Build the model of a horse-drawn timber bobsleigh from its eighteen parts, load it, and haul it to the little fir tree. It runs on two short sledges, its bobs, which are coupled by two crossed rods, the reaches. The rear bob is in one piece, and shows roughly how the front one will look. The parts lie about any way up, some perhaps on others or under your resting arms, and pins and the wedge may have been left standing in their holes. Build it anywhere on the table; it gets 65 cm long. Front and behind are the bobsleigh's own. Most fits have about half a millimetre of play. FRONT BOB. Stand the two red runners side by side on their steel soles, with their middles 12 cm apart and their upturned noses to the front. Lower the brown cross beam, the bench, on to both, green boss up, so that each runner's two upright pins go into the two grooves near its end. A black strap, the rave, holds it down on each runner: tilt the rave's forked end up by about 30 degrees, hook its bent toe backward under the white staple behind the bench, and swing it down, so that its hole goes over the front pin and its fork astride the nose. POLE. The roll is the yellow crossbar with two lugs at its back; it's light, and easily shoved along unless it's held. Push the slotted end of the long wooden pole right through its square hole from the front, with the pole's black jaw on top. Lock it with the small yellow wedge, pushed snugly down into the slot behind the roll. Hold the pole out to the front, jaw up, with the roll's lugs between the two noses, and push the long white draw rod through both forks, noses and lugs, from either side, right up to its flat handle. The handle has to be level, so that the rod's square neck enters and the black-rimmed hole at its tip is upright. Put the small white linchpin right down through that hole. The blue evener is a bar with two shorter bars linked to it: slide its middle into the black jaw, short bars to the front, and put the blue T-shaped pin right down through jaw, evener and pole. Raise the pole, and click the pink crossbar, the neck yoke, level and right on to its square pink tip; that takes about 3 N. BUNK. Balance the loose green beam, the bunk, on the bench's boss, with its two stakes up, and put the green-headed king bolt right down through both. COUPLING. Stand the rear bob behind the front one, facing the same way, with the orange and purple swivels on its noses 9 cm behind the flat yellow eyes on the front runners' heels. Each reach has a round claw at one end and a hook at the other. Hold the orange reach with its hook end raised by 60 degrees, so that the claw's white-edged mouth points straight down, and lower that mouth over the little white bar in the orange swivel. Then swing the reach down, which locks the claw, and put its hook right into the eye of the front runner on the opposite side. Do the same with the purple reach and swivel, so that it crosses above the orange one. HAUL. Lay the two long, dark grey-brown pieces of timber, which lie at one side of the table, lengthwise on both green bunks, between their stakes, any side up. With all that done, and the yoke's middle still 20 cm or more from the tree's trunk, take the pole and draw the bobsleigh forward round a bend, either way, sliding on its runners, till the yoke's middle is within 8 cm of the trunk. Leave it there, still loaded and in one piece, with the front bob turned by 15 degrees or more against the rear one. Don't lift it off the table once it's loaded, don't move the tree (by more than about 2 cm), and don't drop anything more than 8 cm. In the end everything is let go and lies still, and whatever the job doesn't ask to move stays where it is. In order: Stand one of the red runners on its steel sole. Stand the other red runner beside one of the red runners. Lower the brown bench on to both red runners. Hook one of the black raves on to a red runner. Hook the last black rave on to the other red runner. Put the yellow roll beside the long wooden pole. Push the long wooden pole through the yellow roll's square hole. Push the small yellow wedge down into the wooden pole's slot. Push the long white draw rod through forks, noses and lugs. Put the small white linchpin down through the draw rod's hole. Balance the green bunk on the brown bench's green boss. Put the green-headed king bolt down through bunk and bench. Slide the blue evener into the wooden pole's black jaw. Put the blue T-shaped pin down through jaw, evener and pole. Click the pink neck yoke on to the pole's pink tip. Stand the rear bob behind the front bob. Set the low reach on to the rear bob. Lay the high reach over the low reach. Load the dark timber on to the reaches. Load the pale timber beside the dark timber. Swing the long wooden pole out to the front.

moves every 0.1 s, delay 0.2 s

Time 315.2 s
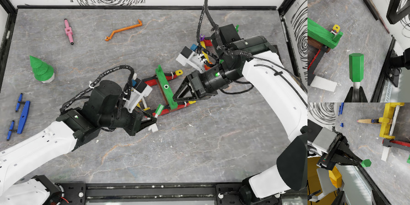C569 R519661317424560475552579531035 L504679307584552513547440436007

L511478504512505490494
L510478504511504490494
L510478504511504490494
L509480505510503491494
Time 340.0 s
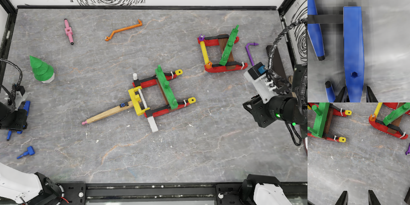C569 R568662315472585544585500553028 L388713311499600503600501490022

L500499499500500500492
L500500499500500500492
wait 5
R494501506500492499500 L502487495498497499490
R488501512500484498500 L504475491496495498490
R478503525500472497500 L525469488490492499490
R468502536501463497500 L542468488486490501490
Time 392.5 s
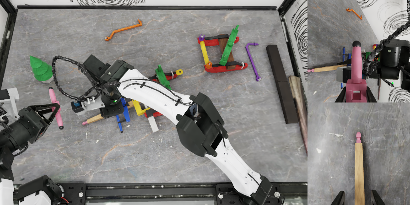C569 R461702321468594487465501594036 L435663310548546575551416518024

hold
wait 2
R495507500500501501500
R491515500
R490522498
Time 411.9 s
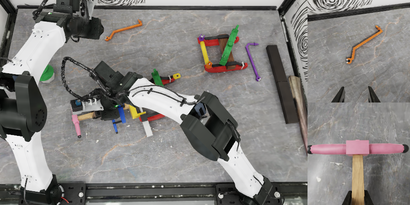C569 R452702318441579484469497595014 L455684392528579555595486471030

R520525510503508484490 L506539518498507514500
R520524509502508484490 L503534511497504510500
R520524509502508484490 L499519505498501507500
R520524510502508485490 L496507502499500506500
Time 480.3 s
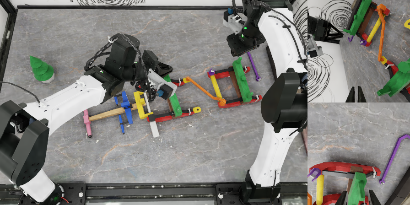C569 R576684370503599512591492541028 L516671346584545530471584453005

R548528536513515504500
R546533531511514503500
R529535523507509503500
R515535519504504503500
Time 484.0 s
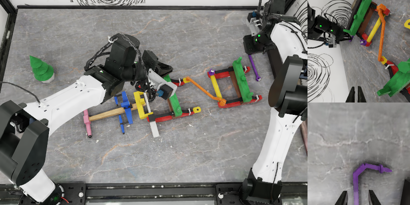C569 R597709389503596528598492517027 L516671346584545530471584453005

R497507496
R498505497
R498503498
R499501499499500500494
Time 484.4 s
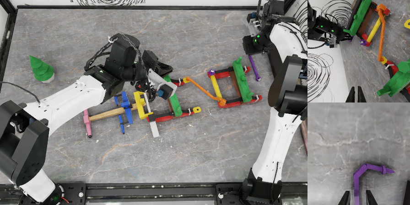C569 R597711388503596527598492517022 L516671346584545530471584453005

R500501499499500500494
hold
hold
hold
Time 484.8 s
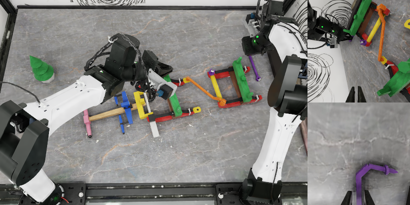C569 R597711388503596526598492517017 L516671346584545530471584453005

hold
R501499499500500500484
R501499500500500500484
R501499500500500500494
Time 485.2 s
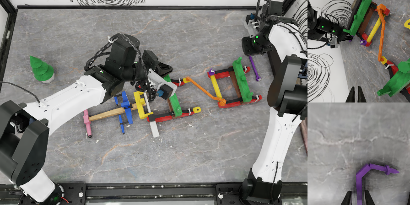C569 R596712388503597526598492517012 L516671346584545530471584453005

R501499500500500500495
R501498501501500500495
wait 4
R500487497499501500495 L490498501492496497500
R501476493497502499495 L479496503483491495500
R507451489499506497495 L458490505473484491505
R514427488502509495495 L443482505466479488505
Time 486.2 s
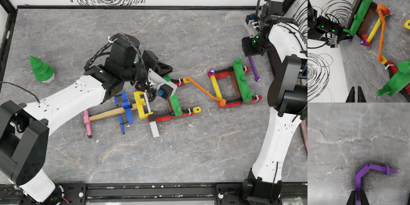C569 R596711387503597524598493517006 L515672346584546530473582450005

R518405486508515493495 L433475501461476484515
R520385487514519492495 L432475496458474481513
R496384496523524495495 L434480488455474478512
R471394505528527498495 L437485483454474477505
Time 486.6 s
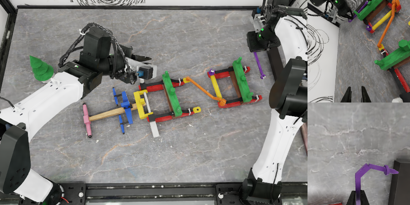C569 R598697384508597523599490510006 L496666351581545537497566425017

R442425513530527506495 L441486478454474475500
R418452521530524512495 L444486476454475474500
R411473523530522518495 L448487472456475472500
R415476525531523522495 L452488471458476472500
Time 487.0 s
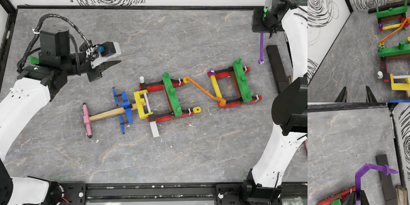C569 R588669385516588544598489485006 L474660349578543545535530411025

R418471521532522526495 L461491473464479474500
R418462520534521530495 L468491478471481476500
R416457513533519533495 L490500486479489483500
R414456508532517536495 L508507492485496489500
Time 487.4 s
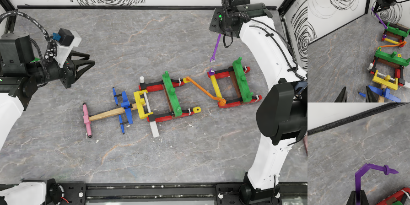C569 R557673388508582556595511471006 L456655344574540553562488422025

R413457499529516539495 L513507496490500493500
R414458492527514542495 L510505498495501496500
R416456484524513545495 L503504501497500498500
R418453478522512547495 L502504501
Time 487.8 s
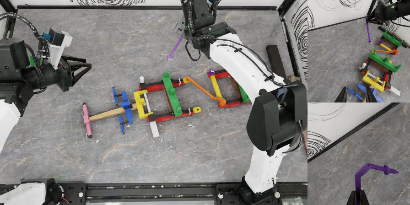C569 R527672385493571570583543465006 L456655341575540553565470430025

R422451471519510549495 L502504501
R426450465516508549495 L502504501
R438452464513507546495 L502503501
R447452466511506543495 L501502500
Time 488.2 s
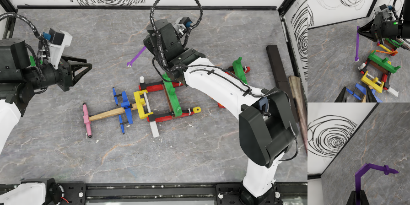C569 R500673373474558577559572465006 L456656341575540553565468432025

R463454474509505535494
R475456481508504529494
R489456492508505522494
R497458499509505516494
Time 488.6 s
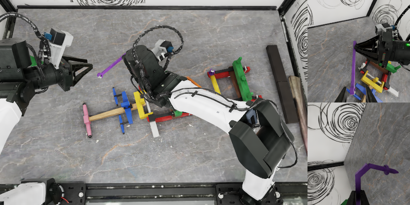C569 R482672360459547578534587465007 L456656341575540553565467432025

R502461503509504512494
R502464503509503509494
R502466502508503508494
R502466502508503508494
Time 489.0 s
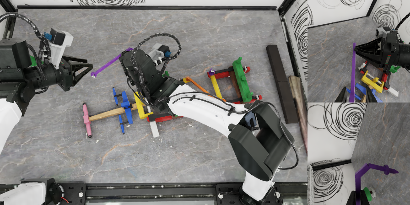C569 R480670359457543579525590465007 L456656341575540552565467432025

R502469502507502507494
R501478501505501505494
R499491500503500502494
R499502500
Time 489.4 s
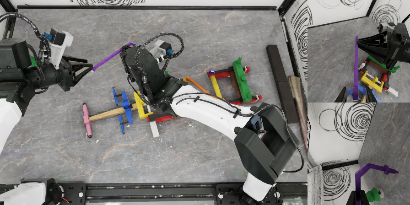C569 R480662359456536583519593470007 L456656341575540552565467431025

R499507499
R499506499
R499505500
R499504500
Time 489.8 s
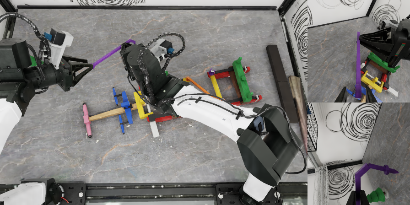C569 R480660359456533584516594471007 L456656341575540552565467431025

R499504500
R499504500
R499504500
R499504500
R499504500
R499504500
R499504500
R499504500
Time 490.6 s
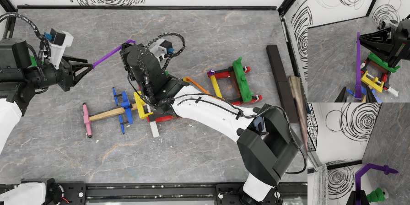C569 R480660359456533583517594472007 L456656341575540552565467431025

R499504500
R499504500
R499504500
R499503500
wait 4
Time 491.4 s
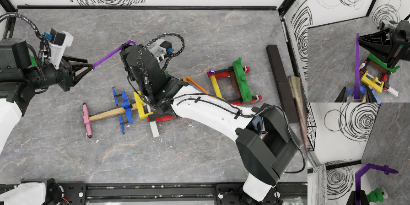C569 R480661359456534583518594471007 L456656341576540552565467431025

L507501506501500501500
L513502512
L518506515
L518506518501497501500
L513503517502496501500
L510502516502496501500
L504500513501496501500
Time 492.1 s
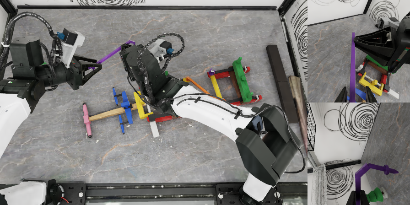C569 R480661359456534583518594471007 L463660343577541549562467429025

L501499510501496501500
L499496508502496500500
L498494507502496500500
L499495506502497500500
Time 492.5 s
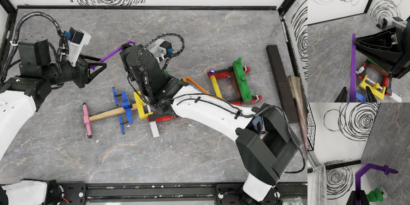C569 R480661359456534583518594471007 L465661345577541549563467429025

L499496505501497500500
L499496504
L499497503501498500492
L499497502501499500492
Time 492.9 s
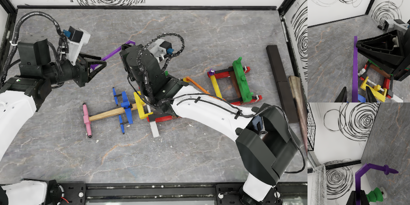C569 R480661359456534583518594471007 L465661346576541551564468430025

L500497501501500500495
L500498500
L500498500
L500498500
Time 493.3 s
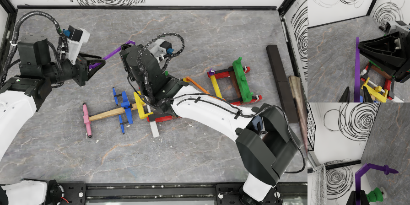C569 R480661359456534583518594471007 L464661347575541552565468431017

L500498500
L500498500
L500498500500500500484
L500498500500500500484
L500498500500500500494
L500498500500500500495
L500498500500500500495
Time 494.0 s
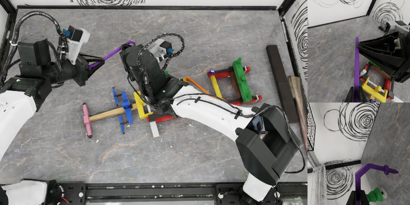C569 R480661359456534583518594471007 L465661347575541552565468431007

hold
L500498500
hold
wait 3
R500500500500500500514
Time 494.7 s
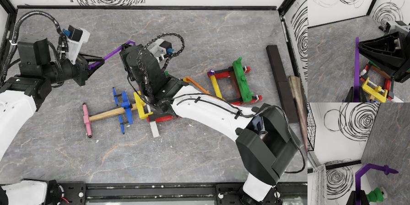C569 R480661359456534583518594471007 L465661347575541552565468431007

R500500500500500500512
R500500500500500500510
hold
hold
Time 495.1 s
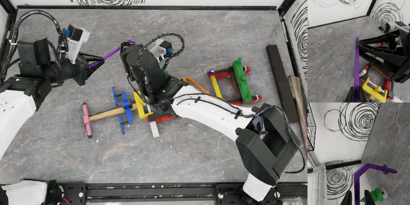C569 R480661359456534583518594471018 L465660347575541552565468431007

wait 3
R504499489499499498500
R508498478499498496500
R511502473500492488500
R515504473500487480500
R512512480501480472500
R509521487501476466500
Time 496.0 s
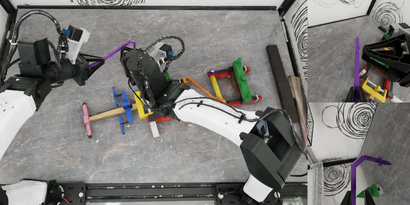C569 R481661355454537581524593472018 L465660347575541551565468431007

R508529488501470463500
R509529490502467462500
R508528488503461463500
R508531485502456463500
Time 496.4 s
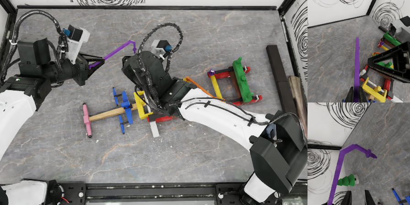C569 R482667350449551570556581482018 L465660347575541551565468431007

R510535480501452465505
R513537476500449467505
R515533471500447472505
R516528468500446477500
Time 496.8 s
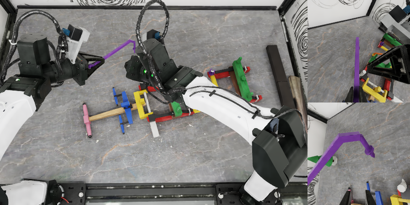C569 R484672348444566551580558513021 L465660347575541552565468431007

R516520464500446484500
R517516462499446489500
R518509458499445496500
R519503456498444502500
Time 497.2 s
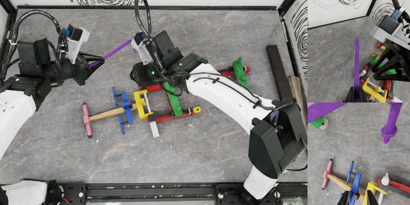C569 R488677342441577524574539554024 L465660347575541552565468431007

R520493454499444510500
R519484453499445517500
R518474456501450525500 L499493498498500502494
R517467459501454531500 L499486495496500503494
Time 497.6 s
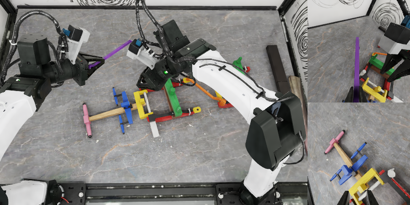C569 R493676335436577495537536585024 L465660347575541552565468431007

R514465468501465532500 L510496479490506508494
R510465477501473531500 L521507464487513513494
R500479474497482523500 L531524446484521515494
R492491472494489515500 L532536437483525516494
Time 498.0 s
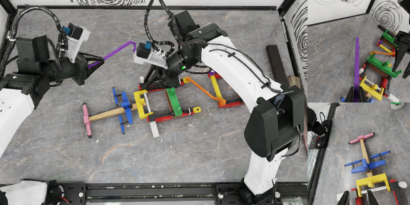C569 R497667330426561472490530595024 L466658344575545548564467430007

R493499475491494508500 L527534438491525508494
R496501479490497504500 L523528443499525500494
R499497485491498503500 L511519457507519490494
R502496487491499503500 L505505471513515482494
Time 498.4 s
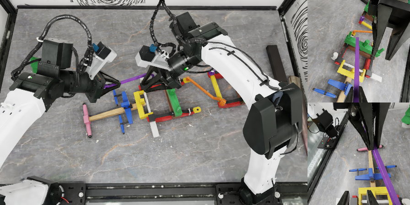C569 R495665327422552465475525594024 L478666327578557524550465420007

R503497487491500502500 L502493485515511481494
R503497487491500502500 L502488493515508483494
R503498488491500501500 L503487497511507488494
R503496491494500501500 L504490497507506492494
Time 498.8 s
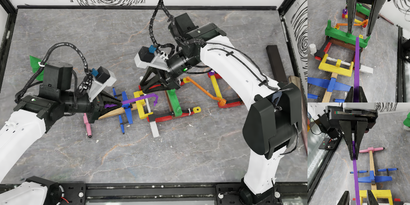C569 R495665326421550464473525593024 L478672317587547518536466413007

R502496494496500500500 L503492499504504495494
R502497497 L502496498502503497494
R501497499 L501498497501503498494
R501498500 L501499497499503498494
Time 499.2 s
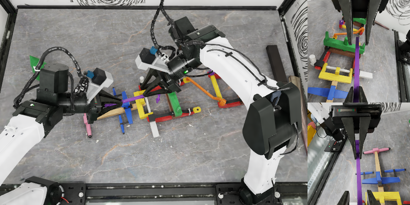C569 R495665323421547460473531591024 L479669317590539519531471410007

R500498501 L500500497
R500498501 L500501498
R500498501 L500502499
R500498501 L500503499
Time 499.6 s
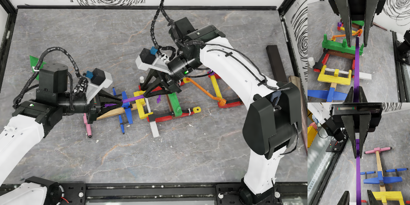C569 R495665323421547460473532591024 L479668317591537517529471409007

L500503500
L500503500
hold
hold
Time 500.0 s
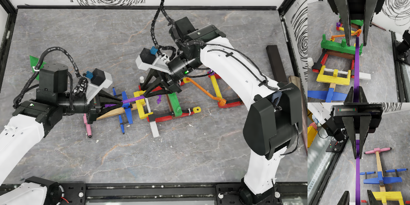C569 R495664323421547460473532591024 L479669316592537516528471409007

hold
hold
hold
R493503499501501501500
